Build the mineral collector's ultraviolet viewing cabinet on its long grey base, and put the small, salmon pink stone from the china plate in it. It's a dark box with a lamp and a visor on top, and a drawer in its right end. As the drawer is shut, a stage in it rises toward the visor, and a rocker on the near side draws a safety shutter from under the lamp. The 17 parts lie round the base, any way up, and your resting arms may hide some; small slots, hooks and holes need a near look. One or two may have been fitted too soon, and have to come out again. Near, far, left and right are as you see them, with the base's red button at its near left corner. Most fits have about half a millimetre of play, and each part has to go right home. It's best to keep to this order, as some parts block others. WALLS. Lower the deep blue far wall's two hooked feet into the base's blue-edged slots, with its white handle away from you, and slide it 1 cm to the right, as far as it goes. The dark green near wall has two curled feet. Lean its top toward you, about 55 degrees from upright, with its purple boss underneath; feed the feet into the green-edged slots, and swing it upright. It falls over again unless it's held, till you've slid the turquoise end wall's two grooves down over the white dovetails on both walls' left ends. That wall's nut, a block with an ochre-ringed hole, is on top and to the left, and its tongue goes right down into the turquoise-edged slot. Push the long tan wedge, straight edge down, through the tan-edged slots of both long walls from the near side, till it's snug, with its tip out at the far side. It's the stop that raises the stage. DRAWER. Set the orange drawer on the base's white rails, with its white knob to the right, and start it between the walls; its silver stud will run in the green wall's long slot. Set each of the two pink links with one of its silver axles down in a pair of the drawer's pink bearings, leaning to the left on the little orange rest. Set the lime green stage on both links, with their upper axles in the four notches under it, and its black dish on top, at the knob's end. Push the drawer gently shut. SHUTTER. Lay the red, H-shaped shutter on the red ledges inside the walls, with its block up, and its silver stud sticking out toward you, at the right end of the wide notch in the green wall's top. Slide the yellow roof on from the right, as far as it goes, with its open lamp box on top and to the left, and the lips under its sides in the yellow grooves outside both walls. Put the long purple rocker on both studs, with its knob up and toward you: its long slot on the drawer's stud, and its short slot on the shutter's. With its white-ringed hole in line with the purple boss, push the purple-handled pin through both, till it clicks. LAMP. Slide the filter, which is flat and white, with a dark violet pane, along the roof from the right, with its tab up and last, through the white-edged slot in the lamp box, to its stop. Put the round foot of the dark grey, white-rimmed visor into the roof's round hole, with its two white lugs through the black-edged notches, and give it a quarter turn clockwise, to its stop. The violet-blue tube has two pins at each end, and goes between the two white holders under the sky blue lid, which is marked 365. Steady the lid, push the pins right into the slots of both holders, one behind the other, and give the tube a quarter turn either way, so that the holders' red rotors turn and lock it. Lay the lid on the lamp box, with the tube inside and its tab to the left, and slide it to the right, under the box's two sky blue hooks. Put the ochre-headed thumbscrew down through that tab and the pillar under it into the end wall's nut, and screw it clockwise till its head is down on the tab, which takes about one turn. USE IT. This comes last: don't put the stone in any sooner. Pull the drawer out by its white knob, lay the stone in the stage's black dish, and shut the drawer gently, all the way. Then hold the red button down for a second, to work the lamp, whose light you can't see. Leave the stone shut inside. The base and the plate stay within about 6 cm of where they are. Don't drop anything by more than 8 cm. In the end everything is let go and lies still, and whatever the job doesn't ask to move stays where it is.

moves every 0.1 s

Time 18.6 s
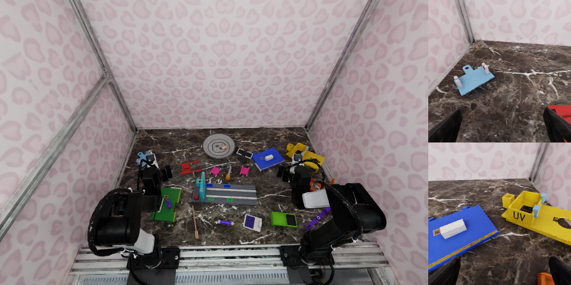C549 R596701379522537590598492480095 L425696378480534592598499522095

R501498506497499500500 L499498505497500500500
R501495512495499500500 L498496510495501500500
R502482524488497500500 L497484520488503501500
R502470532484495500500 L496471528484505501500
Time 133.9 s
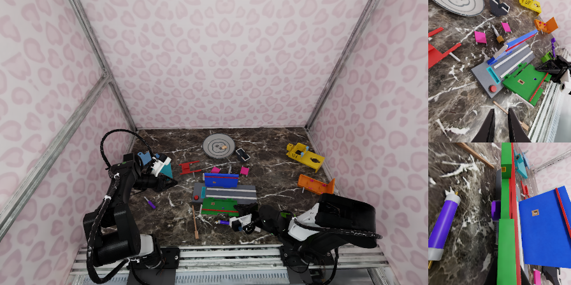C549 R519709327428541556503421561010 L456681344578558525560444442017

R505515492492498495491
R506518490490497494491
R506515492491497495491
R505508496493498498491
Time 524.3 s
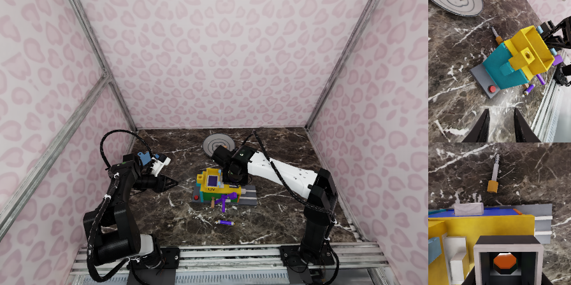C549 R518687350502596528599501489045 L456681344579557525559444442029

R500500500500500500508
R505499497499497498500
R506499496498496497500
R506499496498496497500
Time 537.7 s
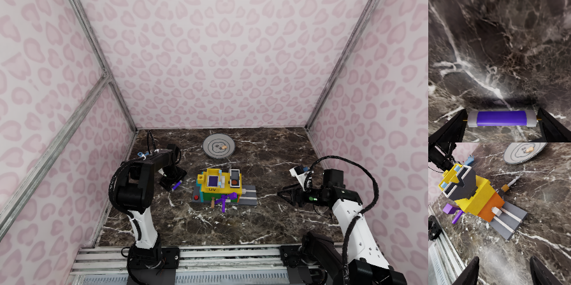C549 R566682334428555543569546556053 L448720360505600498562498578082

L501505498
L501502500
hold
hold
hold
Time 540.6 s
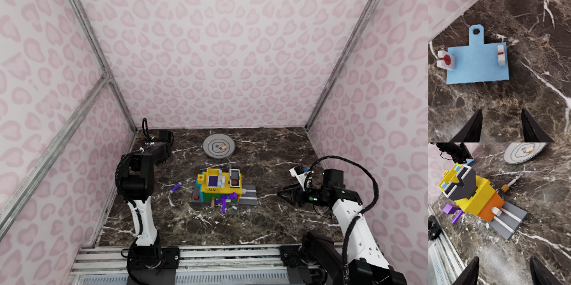C549 R566682334428555543569546556053 L417710399454580540567502574039

L472480529512496511479
L479483522509497507494
L486484518508498505500
L490484516507498503500
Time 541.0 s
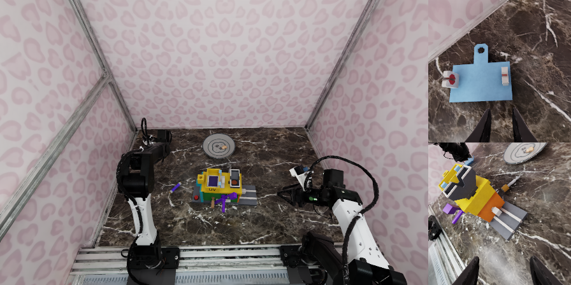C549 R566682334428555543569546556053 L413710402449575542566503575026

L492485513507498502500
L493485513506498502500
L493486512506498502500
L493486512506498502500
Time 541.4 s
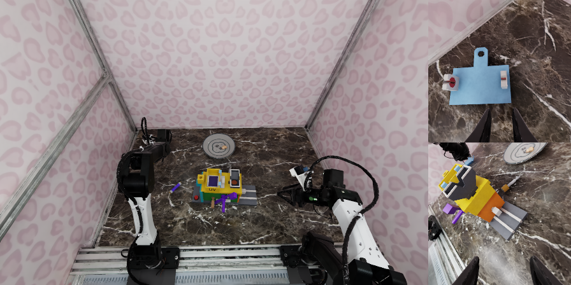C549 R566682334428555543569546556053 L412709404448574543565503576026

L494488510505499501500
L495492506504499501500
L498496503
hold
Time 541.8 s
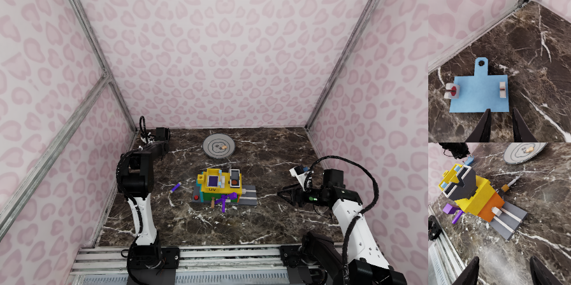C549 R566682334428555543569546556053 L411706406446571545564500577026

hold
hold
hold
L498503506501502500500
L495505514503503500500
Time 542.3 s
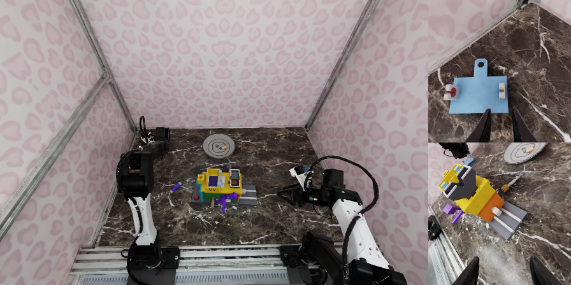C549 R566682334428555543569546556053 L411706407446571546565500576026

L491511515502502500500
L489515513
L490514510500500499500
L494509508
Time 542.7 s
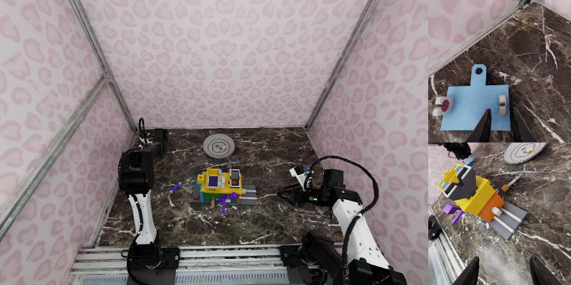C549 R566682334428555543569546556053 L407710409445570545564501577026

L497506508
L497506507
L496508507
L497508505
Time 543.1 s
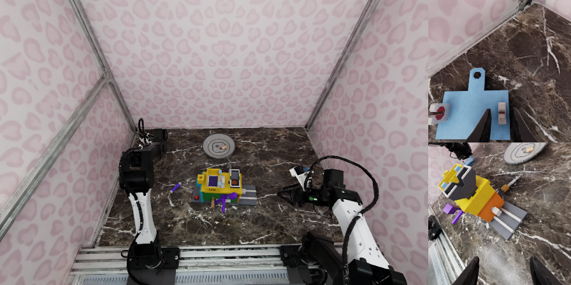C549 R566682334428555543569546556053 L405712410444570545564501577026

L498508505499501497500
L498508505499501497500
L499507504500501497500
L500507501499501497500
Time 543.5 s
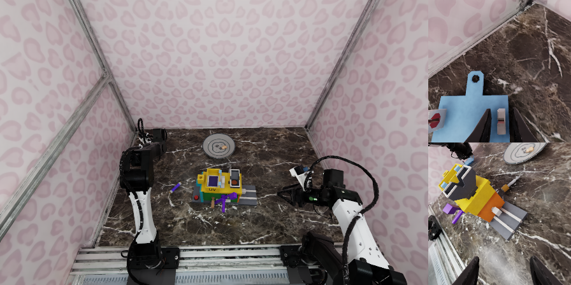C549 R566682334428555543569546556053 L404712412444570546564501577026

L501507500
L502506500
L502506500
L502506500
L501506500
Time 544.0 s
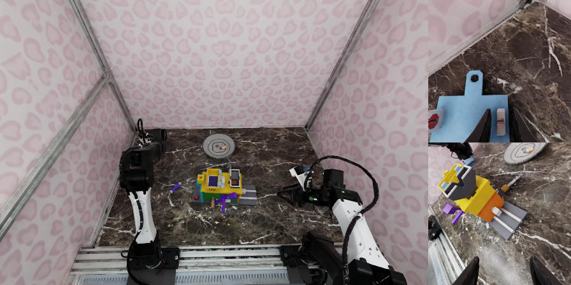C549 R566682334428555543569546556053 L404713412445570546564500577026

L501504500
L501502499
hold
hold
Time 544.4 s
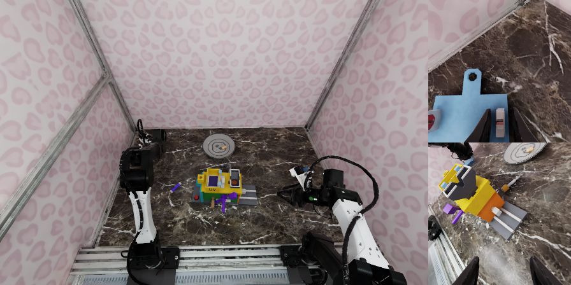C549 R566682334428555543569546556053 L405714412447571546565500576026

L500499499500500500474
L500499499500500500474
L500499499500500500490
L500499499500500500492
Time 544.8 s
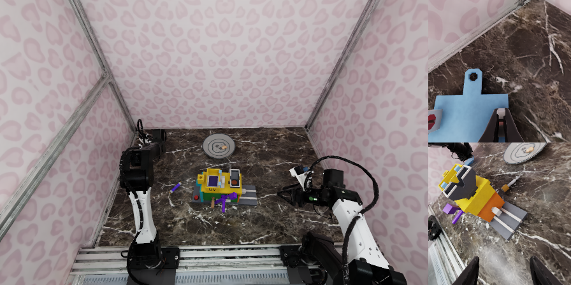C549 R566682334428555543569546556053 L404714412447571546565500576008

L500500499500500500492
L500500499500500500492
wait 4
R502489518499507506521 L501495494497499500492
R504479537498513512521 L502490489494499499492
R499467559495516519511 L508468504506498496492
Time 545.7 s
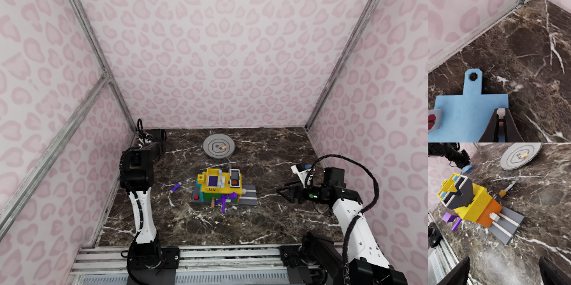C549 R567680337429553546570548553073 L405714412447572545565500576008

R493459573492515524500 L515445520518496493492
R484455581489513529500 L538435532530497488492
R479453583488511532500 L557428541538499485492
R471452580487508534500 L578430539541502482492
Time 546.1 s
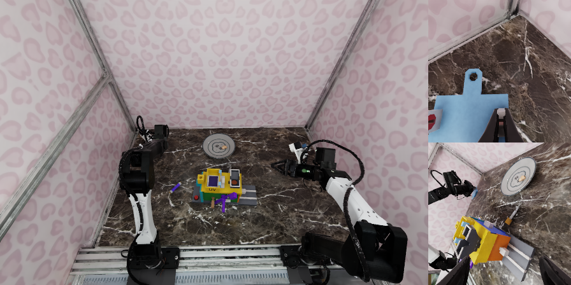C549 R562671362423541549560573533073 L414704417453568557562480576008

R465452578486506535500 L587437533540504479492
R456457573483502536500 L586444522537504476492
R449460568481499536500 L582444517536504474492
R444472557480496533500 L580440511535505471492
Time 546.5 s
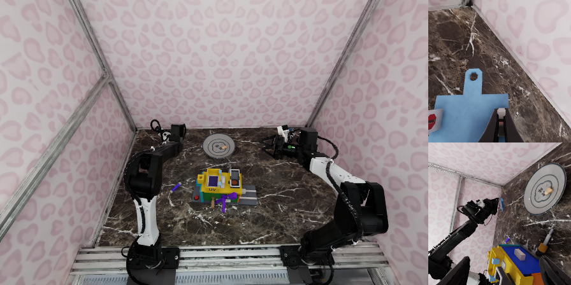C549 R548663385413524544533593514073 L441695423469556577559448562008

R442481549480493530500 L581434507535505469492
R448492535483492523500 L582430501534507467492
R454498527486492518500 L582427496533508466492
R467500517491494512500 L580428488531510464492
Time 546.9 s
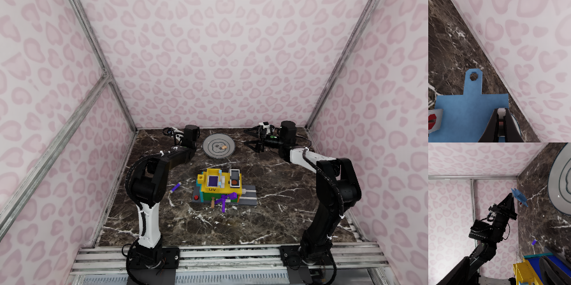C549 R531665396406513533512599495073 L467684422489541590545421542008

R476501511496496508500 L578427483529511463492
R487498506499498504500 L575427475527512462492
R494497505502499503500 L574426470525513461492
R496497504502500502500 L567429465522514464492
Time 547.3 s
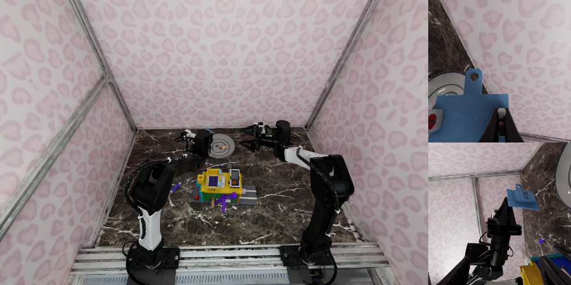C549 R528665398405510530508599491073 L490673414511525596521405522008

R497498504503500501500 L561433463519514466492
R497500504 L548442465516513472492
R497500504 L539450468513511477492
R497501503 L526458476510508483492
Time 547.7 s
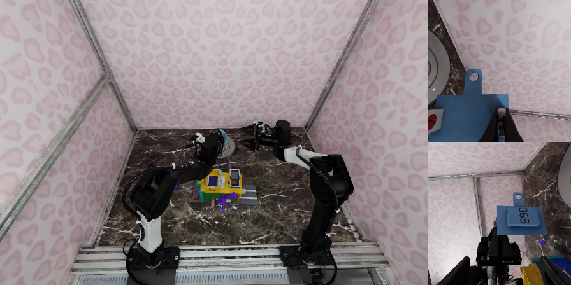C549 R527664398405510530507599492073 L505665405525513596504401513008

R498501502 L518463482509506487492
L510466488508504490492
L506468491508503491492
L505469493507502492492
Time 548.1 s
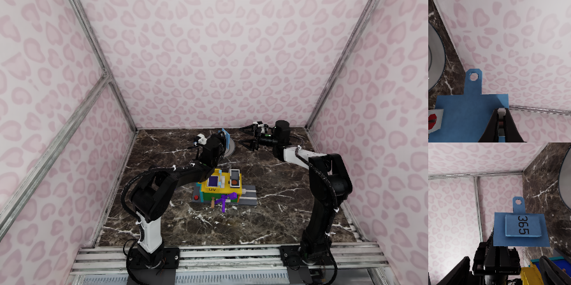C549 R527665398405509530507600493073 L508664402528511595499401512008

L505469493507502493492
L505469493507502493492
L505469493507502493492
L504472494507502494492
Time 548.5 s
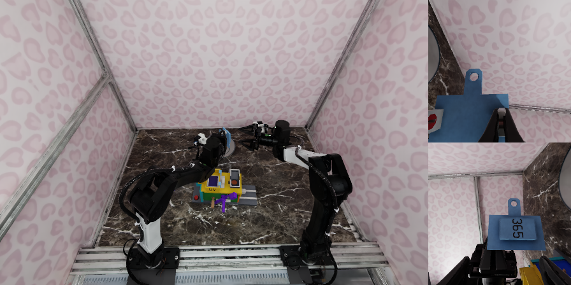C549 R527664398405509530507600493073 L509660401529507595496400509008

L502480497505501495492
L501491499503501498492
hold
L501503501
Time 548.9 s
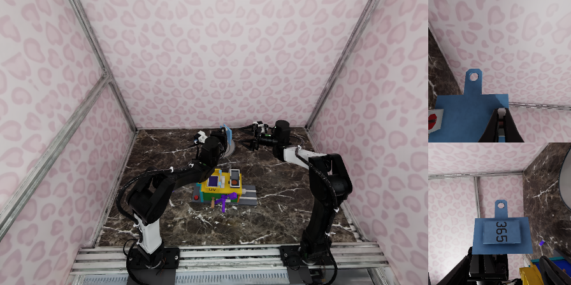C549 R527664398405509530507600493073 L509655401530502595492400504008

L501504501
L500504501
L500504501
L500504501
L500504501
L500504501
L500504501
L500504501
R494501504499502501500 L500504501
R489501509499503501500 L500504501
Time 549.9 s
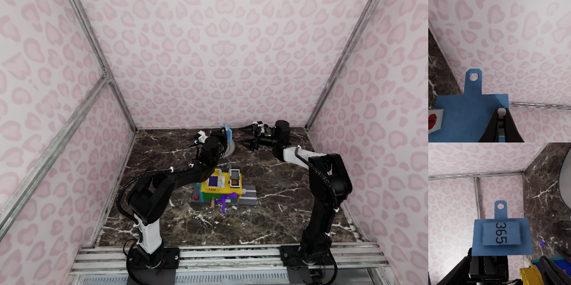C549 R526665399405509530507599492073 L509655401531502595492400504008

R483502509 L500504501
R481500507501501501500 L500504500
R486499505 L501503500
R489497505 L501503500
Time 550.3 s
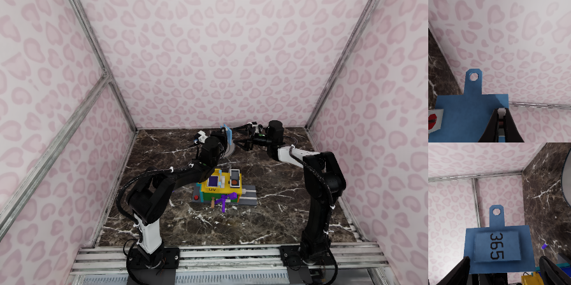C549 R520667401405509530507599490073 L509655401531502595493400504008

R492497505 L500503501
R494496504 L500503501
R493497503 L500503501
R493497503 L501503500
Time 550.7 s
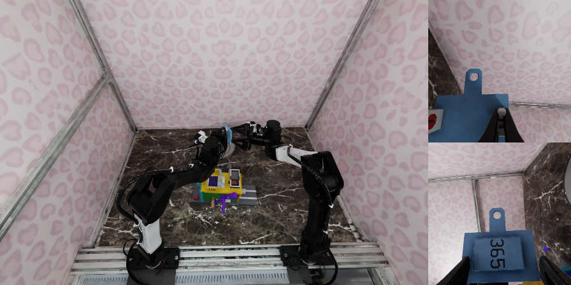C549 R518667402405509531506599491073 L509655401531502595493400504008

R492497503 L500503500
R492497502502499500500 L500502500
R492497502
R495498501
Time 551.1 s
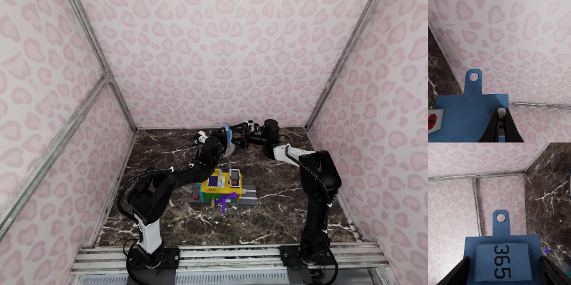C549 R516666402405508530506599492073 L509656401531502595493400504008

R498500500
R500502500
R500502500
R500502500
R500502500
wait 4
R500501500501500500460
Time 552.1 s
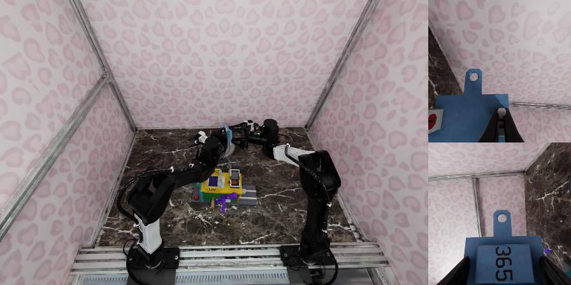C549 R515666402405508530506600492065 L509656401531502595493400505008

R500501500501500500460
R500501500500500500460
R500501499500500500460
R500501499500500500460
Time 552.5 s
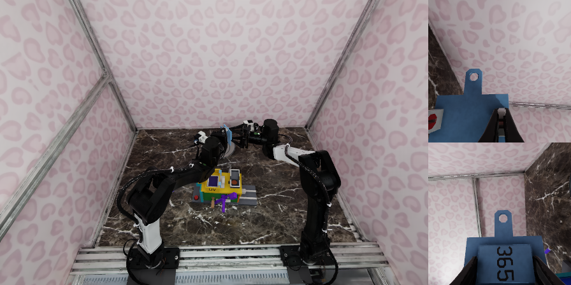C549 R515666402405508530506600492056 L509656401531503595493400505008

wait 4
L500500500500500500518
L500500500500500500518
L500499500500500499515
hold
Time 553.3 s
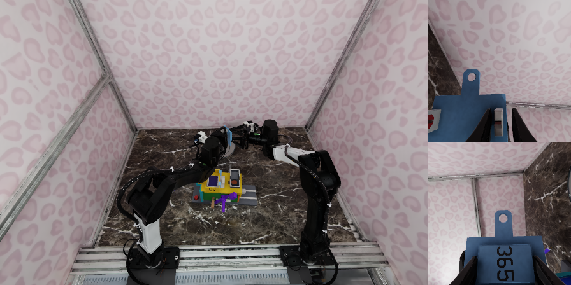C549 R515666402405509530507599492056 L509656401531503595493400505025

R500498500
R500498500
R500498500 L496498493500499499500
R500498500 L492497487501498499500
R500498500 L490496481
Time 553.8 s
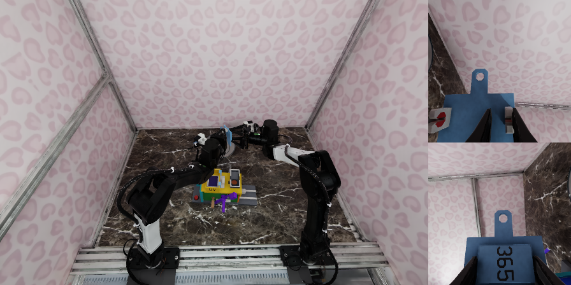C549 R515667402405509530507599492056 L509659399531504595494400506025

R500498500 L491488479
R501495501 L493484480
R501495501 L494485483502499498500
R501495501 L494485486
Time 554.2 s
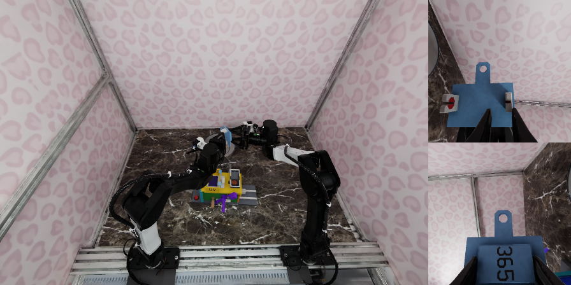C549 R515667402405509530507599492056 L508659394531505595495400507025

R501496501 L494485488
R501496501 L494485489502500498500
R501496501 L494486488
R501497501 L495486488
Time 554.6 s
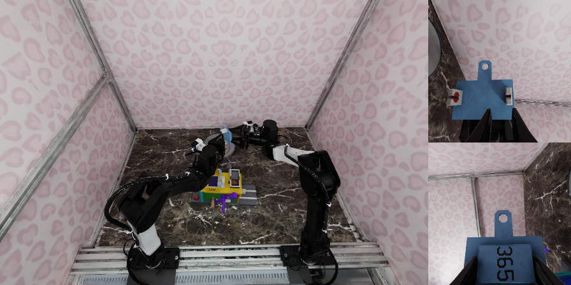C549 R515667402405509530507599492056 L506659391531505595495400507025

R501497501 L496486490
R501497501 L498486493
R500497500 L497486495
R500497500 L497486496
R500497500 L497486496
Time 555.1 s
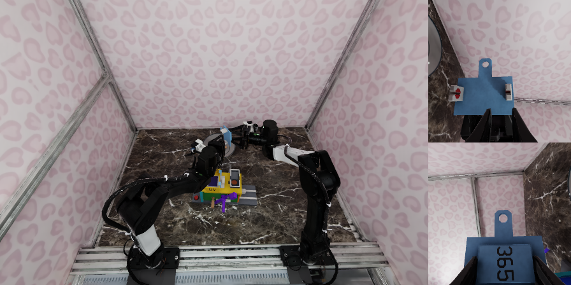C549 R515667402405509530507599492056 L507659390532505595495400507025

R500497500 L497486496
R500497500 L497488497
R500497500 L498493498
R500497500
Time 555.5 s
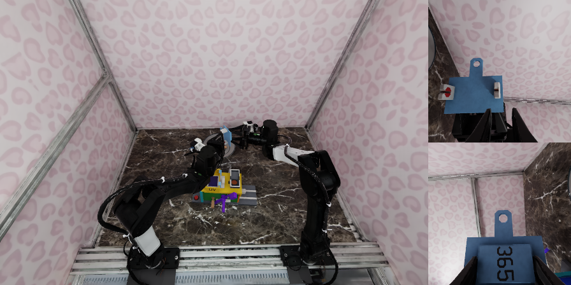C549 R515667402405509530507599492056 L506655389531502595493400504025

R500497500
R500497500 L500502500
R500497500 L500502500
R500498500
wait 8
L490516502497497521506
L480530504495494542506
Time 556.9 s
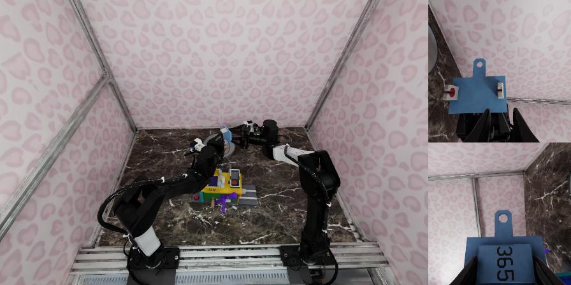C549 R515666402405509530507599492056 L505657389530505595500400506029

L468529504495492559500
L459521503496492566500
L450509502496493569500
L447500501495495570500
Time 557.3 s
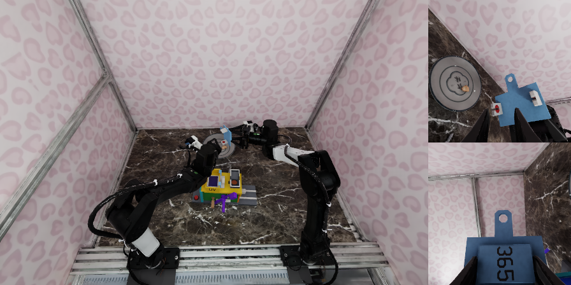C549 R515666402405509530507599492056 L495664389516524596554417512030

L447495497493498570500
L447496493490500571500
L448502489485505570500
L450507487481508568500
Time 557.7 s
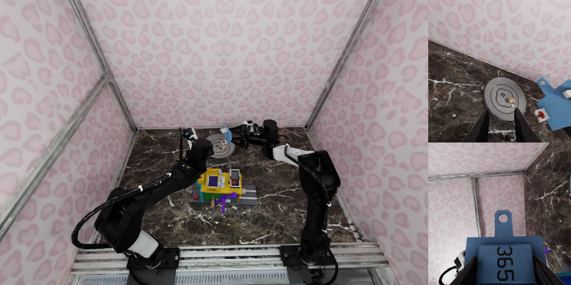C549 R515666402405509530507599492056 L481662386499536593593466515030

L454517485476514563500
L458525483472518559500
L464540482466524549500
L471552482461527540500
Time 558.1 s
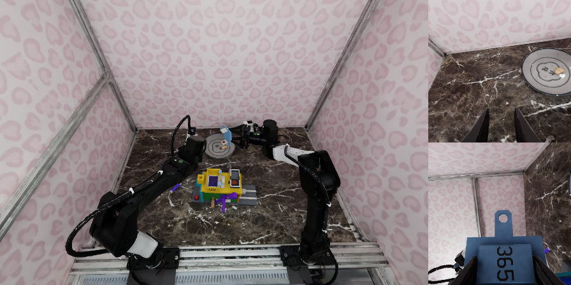C549 R515666402405509530507599492056 L470668383489553584599515504030

L474564477456529531500
L476575471451530525500
L477579461448531517500
L477576453446531511500
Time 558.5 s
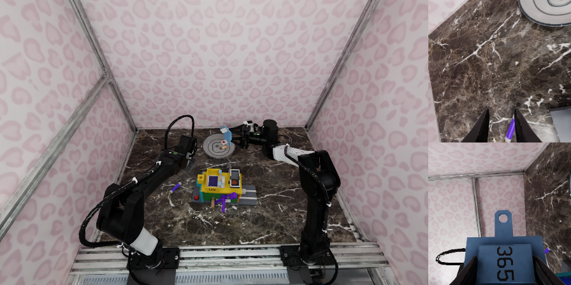C549 R515666402405509530507599492056 L459690375489585552588533465030

L479561451450527503500
L481549453454523497500
L484536460463516494500
L486527467470511493500
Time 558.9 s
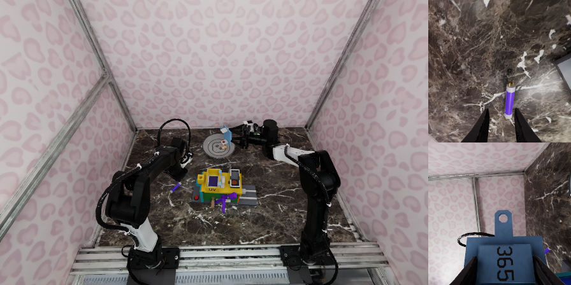C549 R515666402405509530506599492056 L451705364495599515580513441030

L491517477479507494500
L494511485485504496500
L498505491490503497500
L499503493492502498500
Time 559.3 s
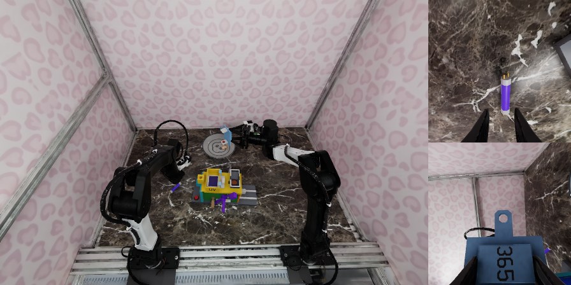C549 R515666402405509530506599492056 L449708361499600505578504438030

L500502494494501498500
L499502495494501498500
L499503495494501499500
L499503495494501499500
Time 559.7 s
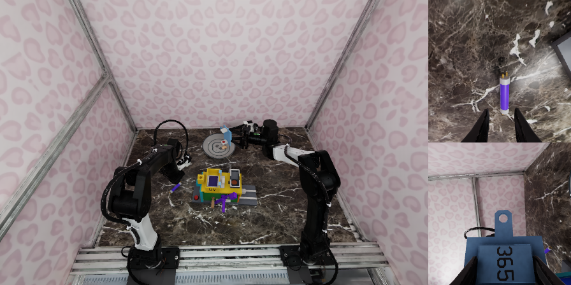C549 R515666402405509530506599492056 L449708361500600504578503437030

L499502495495500499500
L500501495496500499500
L500500497
hold
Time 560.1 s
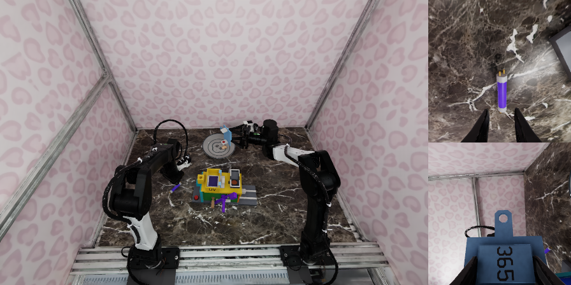C549 R515666402405509530506599492056 L449709360500600500577500437030

hold
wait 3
L499502500501502500500
L497504499502503500500
L496505497501503500500
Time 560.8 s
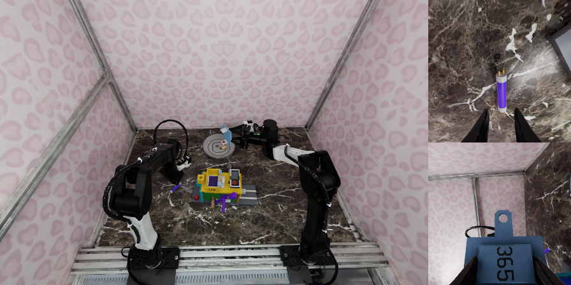C549 R515666402405509530506599492056 L449709360501600499577499436030

L496507494
L497505494
L498503496
L500506506504500500500
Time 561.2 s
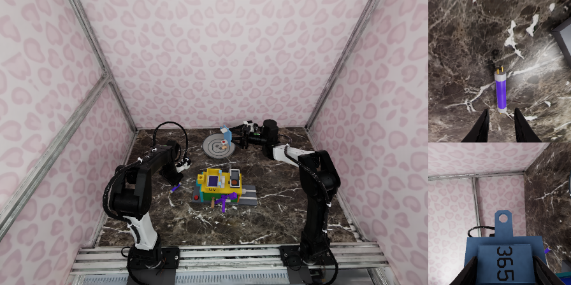C549 R515666402405509530506599492056 L448711358500600498576499435030

L501512513508500499500
L501512512507500499500
L501516504503500500500
L500517499
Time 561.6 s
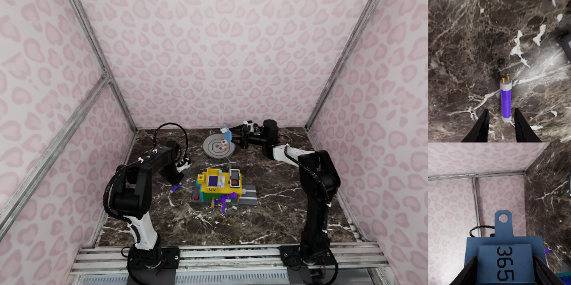C549 R515666402405509530506599492056 L448713361501600503576501435030

L499519495499500501500
L499517495
L500515496
L500513497500500500500
